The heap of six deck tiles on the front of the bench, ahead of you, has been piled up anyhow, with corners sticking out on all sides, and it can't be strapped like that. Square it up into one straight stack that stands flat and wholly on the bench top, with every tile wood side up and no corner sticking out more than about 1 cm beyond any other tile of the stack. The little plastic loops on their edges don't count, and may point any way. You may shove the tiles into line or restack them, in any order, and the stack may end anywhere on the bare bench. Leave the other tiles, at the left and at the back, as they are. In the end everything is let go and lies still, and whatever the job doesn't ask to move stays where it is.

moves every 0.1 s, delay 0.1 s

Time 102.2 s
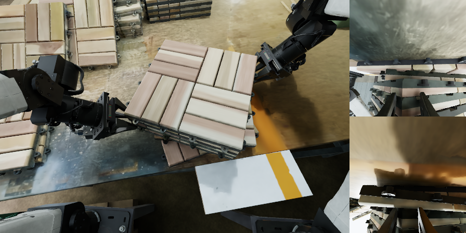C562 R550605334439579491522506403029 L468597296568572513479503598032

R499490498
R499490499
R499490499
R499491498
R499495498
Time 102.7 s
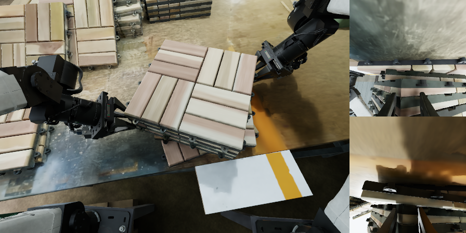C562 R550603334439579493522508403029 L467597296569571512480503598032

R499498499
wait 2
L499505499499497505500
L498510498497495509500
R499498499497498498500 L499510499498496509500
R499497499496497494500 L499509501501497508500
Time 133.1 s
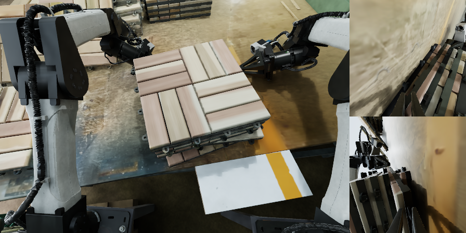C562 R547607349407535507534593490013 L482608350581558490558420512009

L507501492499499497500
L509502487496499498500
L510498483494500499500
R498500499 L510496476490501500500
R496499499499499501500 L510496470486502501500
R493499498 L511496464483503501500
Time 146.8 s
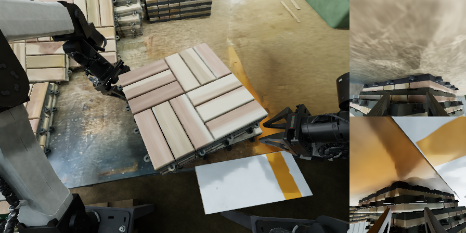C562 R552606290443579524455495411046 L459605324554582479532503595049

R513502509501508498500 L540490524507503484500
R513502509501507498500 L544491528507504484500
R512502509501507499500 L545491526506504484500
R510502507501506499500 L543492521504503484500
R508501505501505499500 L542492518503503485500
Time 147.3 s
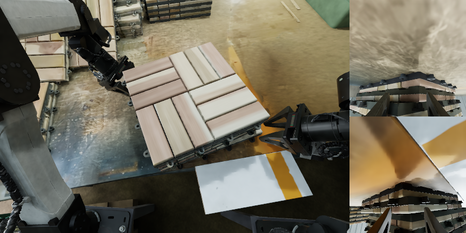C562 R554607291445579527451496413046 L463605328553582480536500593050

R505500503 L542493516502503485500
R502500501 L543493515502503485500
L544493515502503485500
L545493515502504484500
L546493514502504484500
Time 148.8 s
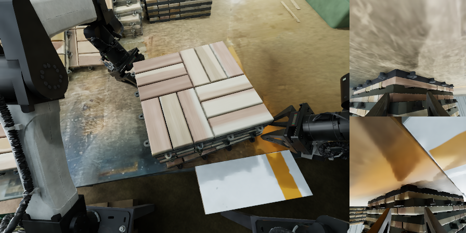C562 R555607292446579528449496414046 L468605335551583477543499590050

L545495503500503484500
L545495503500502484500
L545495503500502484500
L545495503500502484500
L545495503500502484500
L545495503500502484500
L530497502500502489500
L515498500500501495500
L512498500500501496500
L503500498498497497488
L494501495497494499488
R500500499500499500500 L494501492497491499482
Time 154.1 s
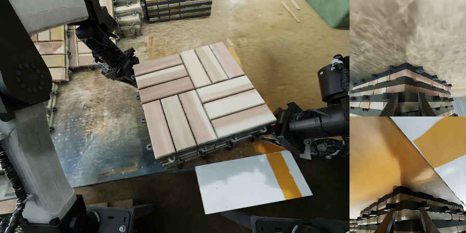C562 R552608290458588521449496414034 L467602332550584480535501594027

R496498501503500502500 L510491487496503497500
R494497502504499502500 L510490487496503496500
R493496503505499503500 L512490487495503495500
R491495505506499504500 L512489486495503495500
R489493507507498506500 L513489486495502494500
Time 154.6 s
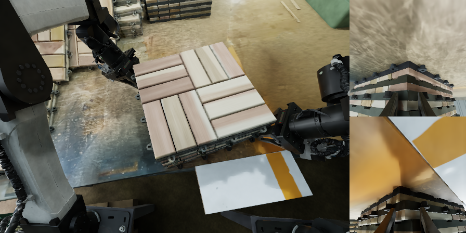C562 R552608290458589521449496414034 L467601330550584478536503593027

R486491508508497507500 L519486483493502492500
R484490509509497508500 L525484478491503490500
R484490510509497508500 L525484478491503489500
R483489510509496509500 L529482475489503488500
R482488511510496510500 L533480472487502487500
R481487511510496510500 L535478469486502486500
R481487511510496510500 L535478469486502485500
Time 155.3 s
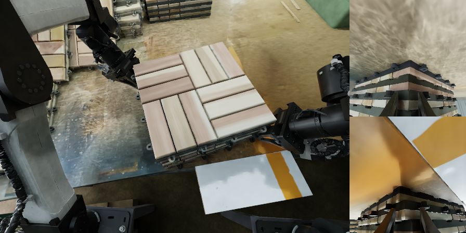C562 R552608290458589521449496414034 L467601330550584478537503593027

R481487511510496510500 L538477468485502485500
R481487511510496510500 L540476466484502484500
R481487511510496510500 L541475465484502483500
R482488510509494510493 L541475465484502483500
R482489509508491511493 L542475464484502484500
R483489509508488511492 L543476464484502484500
R483490508507485511494 L543476464484502484500
R483490508507484511494 L543476464484502484500
R483490508507483511495 L543476464484502484500
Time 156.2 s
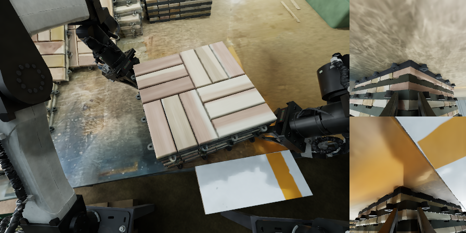C562 R552608291457589518454496411027 L467601330550584478536503593027

R483490508508483512494 L544476464484503484500
R483490508508484512505 L544476463484503484500
R482490508508487512490 L544476464484503484500
R482490507508490511490 L544476464484503484500
R481490507508492511504 L544476464484503484500
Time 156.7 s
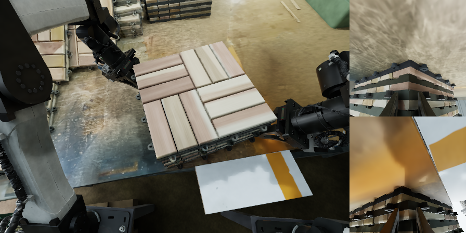C562 R552608291455588513463495407024 L467601330550584478536503593027

R482490507508492511500 L544476463484503484500
R482490507508492511500 L544476463484503484500
R481490507508492511500 L544476463484503484500
R481490507508492511500 L544476463484503484500
R481490507508492511500 L544476464484503484500
R481490507508492511500 L544476464484503484500
R481490507508492511500 L544476464484503484500
R481490507508492511500 L544476464484503484500
R482490507508492511500 L544476463484503484500
R481490507508492511500 L544476464484503484500
R486493505506494509514 L533482472488502488500
R491495503504496506500 L522488482492501492500
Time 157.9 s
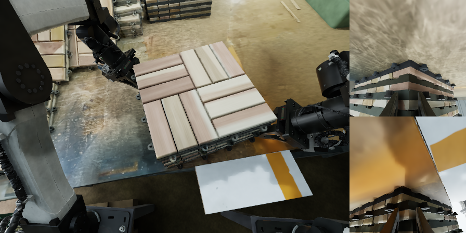C562 R552608291454588513464495407028 L467601330550584478536503593027

R495497502502498503496 L514492488495501495500
R505501497499500499500 L502496496497501497500
R511502494498501498500 L491499504499501499500
R511502494498501498500 L490499504
R511504493498501498500 L481498502505503495500
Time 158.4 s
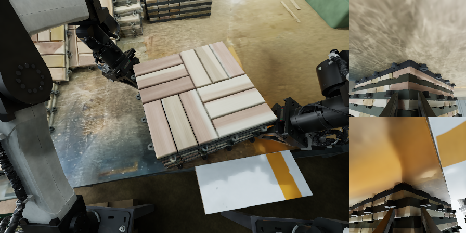C562 R551608292452587514465496407036 L467600331550584479537501593027

R512505493498502497509 L470500496510504491500
R512507493498503497500 L469500487514506488500
R511509494499503497500 L476491486521507485500
R506510494499503498500 L492483486527509483483
R504512494499503498500 L502482485530510482483
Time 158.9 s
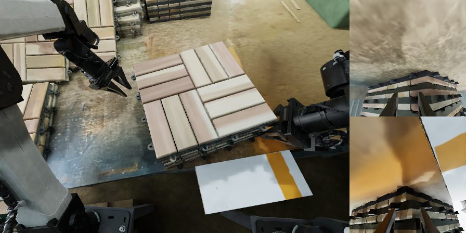C562 R554608292454588515462496407034 L455602322557581485539489592019

R503513494499504498500 L509485482530510481492
R501513495499504499500 L512488481530509481500
R500513496499505499500 L515488480531509481500
R499513497499505499500 L518487479531509481500
R499511496499503499500 L520486479532509481500
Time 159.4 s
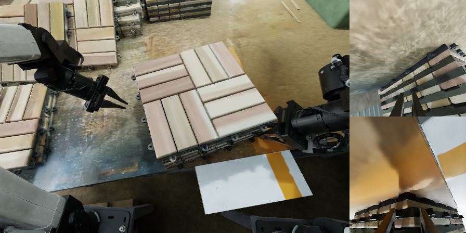C562 R554611292456588517458497409034 L458601307570571499542459581011

R499509496 L521486478532508481500
R500508496 L522488477532508481500
R500508495 L523488477531508481500
R500508495 L517488490526506484500
R500508495 L518490492525505485500
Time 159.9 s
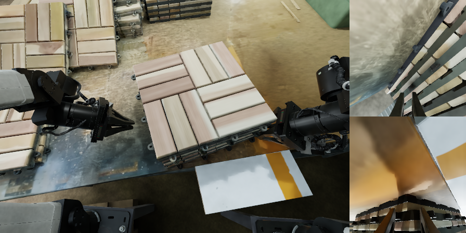C562 R554612292456588518457497410034 L466601292581557509540434564011

R500506496 L519491492524504485500
R500503497 L519493488522504485500
R500502497 L519492492521504486500
R500501497 L518493498520504487500
R500501497 L517493499518504489500
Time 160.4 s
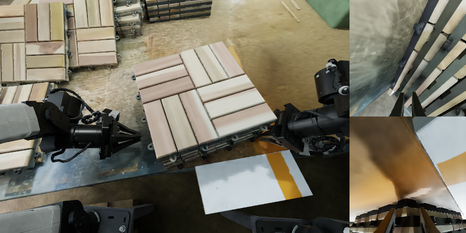C562 R554613292457588518457497410034 L472604285587546515534420550011

L514492502515503489500
L512490503513502490500
L511490503511502491500
L510490502510502491500
L510490501510503491500
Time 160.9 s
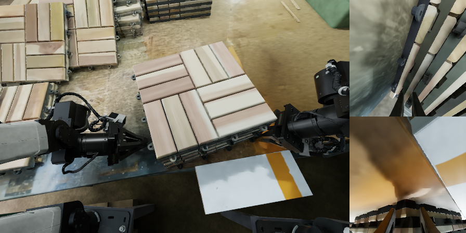C562 R554613292457588518457497410034 L475605282590541517531415543011

L510491501510503491500
L509490501509502492500
L507489503507502492500
L505488505507502493500
L504488505506502493500
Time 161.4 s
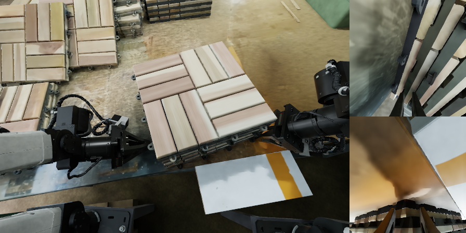C562 R554613292457588518457497410034 L477606282591538518529413540011

L504488504506502494500
L504489504505502494500
L504490503505502495500
L503492502503502496500
L502495502502501497500
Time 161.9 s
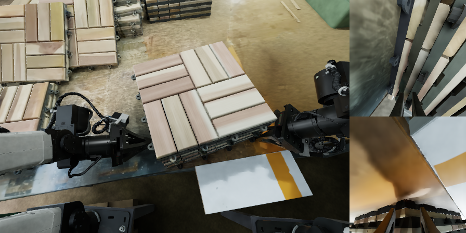C562 R554613291457589517457496410034 L478604282592534518526410536011

L500497502
L500499502
hold
hold
hold
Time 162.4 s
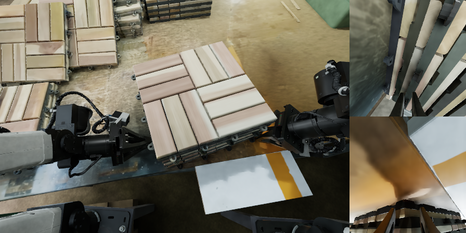C562 R554613291457589517457496410034 L478603283593532518524409535011

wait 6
R497500502501499499500 L500502499500500502500
R495501503503497499500 L501503499
R493500505504497500500 L502503499500501502500
R492498508505497501500 L502503499
R490494514507497503500 L501503499
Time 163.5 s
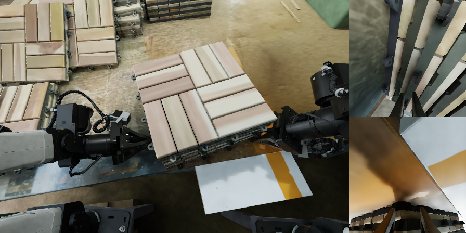C562 R553614290457589516458496409034 L479603283593532517525409534011

R487491516508497506500 L501503500
R483488518510496508500 L501504500498500502500
R479485521511495510500 L501504500498500503500
R479485519511495510493 L501504500498500503500
R480485519511495510493 L501503501498500503500
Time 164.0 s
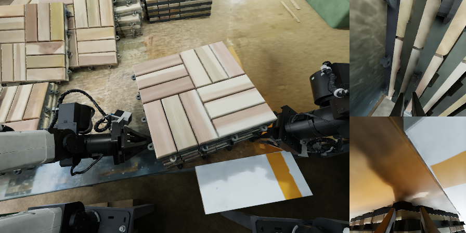C562 R553614291458589517458497409032 L479603283594532516525409533011

R479486516509496511493 L501504501498499503500
R477487512506496512500 L501504502498499503500
R477487511505496513495 L502505502498499503500
R477487511505496513495 L502505502498499504500
R477487512505496513493 L503505502499500504500
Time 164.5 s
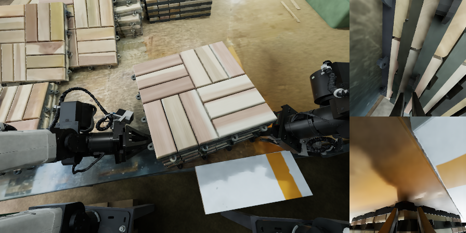C562 R553614291458589517458498409027 L481602283594532515525409533011

R478487513506496513490 L503504502499500503500
R478487513506496513490 L503502503500500503500
R477487512505496513494 L504500503501501502500
R477487512505496513495 L506498504503502501500
R477487512505496513495 L507496505505503501500
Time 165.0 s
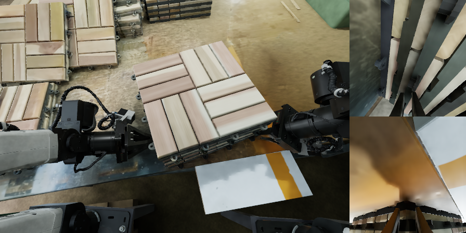C562 R553614292458589518458498409022 L481602283594532514526410535011

R477487512505496513495 L507496505505503501500
R476487511505496513506 L507495505505502500500
R476487511505496513500 L508495506506503500500
R476487511505496513500 L509494506506503500500
R476487511505496513500 L509495506506503501500
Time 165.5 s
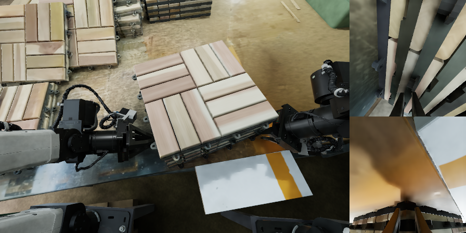C562 R553614292459589518457499410021 L482602283594532513526410534011

R476487511505496513500 L508495506506502501500
R476487511505496513500 L507495507505502501500
R476487511505495513500 L506495506506502501500
R476487511505495513500 L506495507506502501500
R476487511505495513500 L506495507507502501500
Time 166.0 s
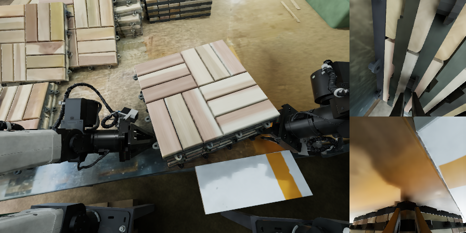C562 R553614292459589518457498410020 L483602283594532512526410535011

R476487511505495513500 L506495507507502501500
R476487511505495513500 L506495507507502501500
R476487511505495513500 L506495507507502501500
R476487511505495513500 L506495507507502501500
R476487511505495513500 L506495507507502501500
R476487511505495513500 L501497502503501500500
R476487511505495513500 L495499498500500500500
R484491507503497509500 L489498496
R493496503501498504500 L484497493
R499496500501499502514 L481492494498501499509
R506496496500499501506 L481487493496502499509
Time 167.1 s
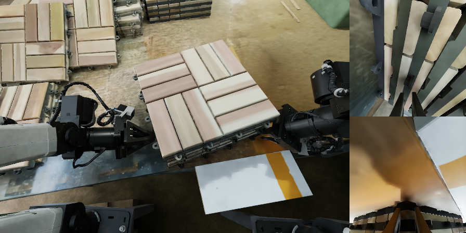C562 R553614292458589518457498410026 L479601286593533514528409531015

R512488494500499501515 L483476494495502498525
R516480492501499501510 L484467492495502498520
R520468499509498497540 L485470486500502501540
R522458508518497494540 L485476480506502504540
R515465511517496495523 L490486478504502503525
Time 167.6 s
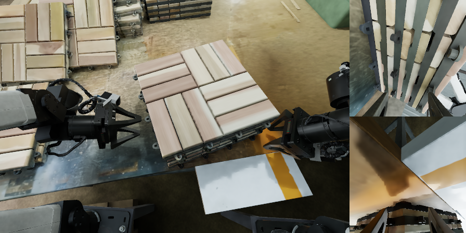C562 R560609288460589520456501410076 L471592289593533516529407525073

R516468511517496494500 L490488480507502506506
R515472511516497493500 L490491483508502507500
R517470512517498493500 L488490485509502508500
R513474512515497494500 L492493487506502506500
R512478512513497495500 L493494487504502505500
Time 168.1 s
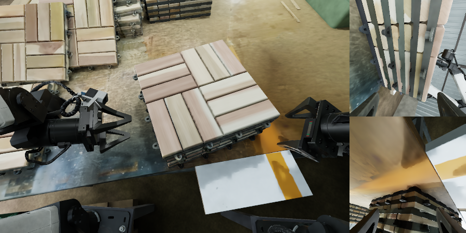C562 R565601290466587534457518411079 L467588287591536521534407510079

R511479512512497495500 L494495486503502505500
R511477513513498495500 L493494487503501505500
R509476513513498495500 L495494488502501505500
R509476513513498496500 L496495488501501504500
R509477513512498496500 L496495488501501504500
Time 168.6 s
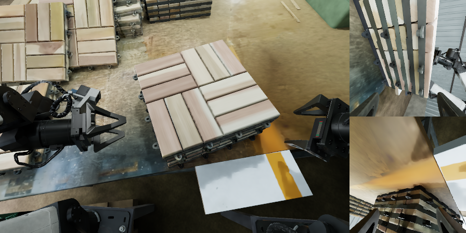C562 R568598291469586540458525413079 L465586286590537524538407502079

R509477514512498496500 L495496488501501504500
R508477514512497496500 L496495488501501504500
R506478514511497497500 L498496489499501503500
R505479513510498497500 L499497489497501503500
R503481513510498498500 L499498490496501502500
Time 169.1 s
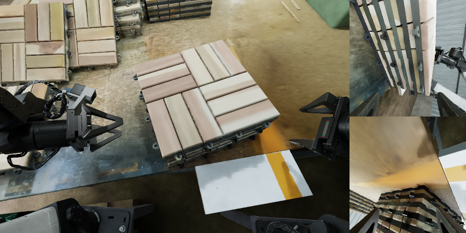C562 R570597291470585543459529413079 L464586286589538526540408497079

R503481512509498498500 L500498490496500502500
R503482512509498498500 L500498490496500501500
R503483512509498498500 L500499490495500501500
R503485511508498498500 L500499490495500501500
R502490507505499499500 L501500492496500500500
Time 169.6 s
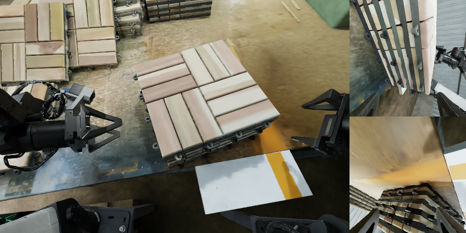C562 R570593293470584546460533414079 L463585284588540525541409499079

R501495505503499499500 L501500495
R501498504 L501500497
R501499503 L501501498
R501499503
R501499503
